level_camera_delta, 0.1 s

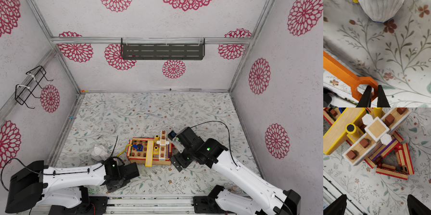R 74 718 302, -30 90 32, 72 0 69, 91. L -220 860 224, -11 98 16, 88 2 48, 10. Camera 890, -1 77 63, 100 1 0

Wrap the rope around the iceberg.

R500500500500500500501 L518503504501482499494
